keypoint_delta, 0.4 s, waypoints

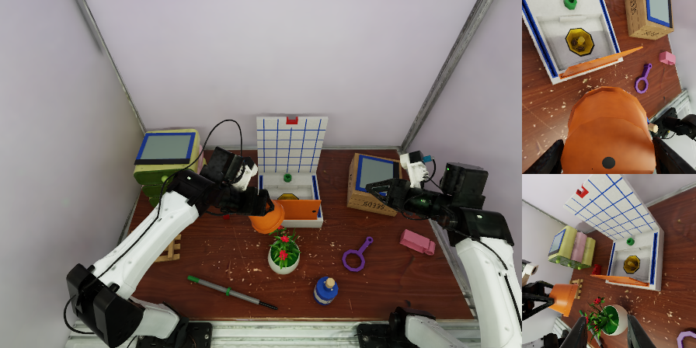R 283 562 403, -64 45 63, 68 71 19, 34. L -17 619 390, 56 78 27, 82 -47 -33, 78. Camera 883, -1 78 63, 100 1 0

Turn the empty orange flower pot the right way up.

R492490502500507494483512472 L546495502524432511585449509
